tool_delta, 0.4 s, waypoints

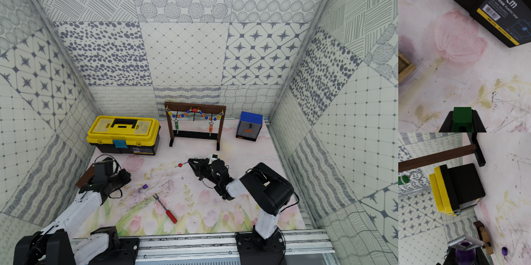R -26 757 438, -75 20 63, 1 96 -29, 16. L -342 793 375, 8 78 62, 83 -40 39, 17. Camera 876, 1 77 64, 100 -2 0

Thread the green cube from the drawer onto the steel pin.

R499500500500500500485 L489553491466519530486
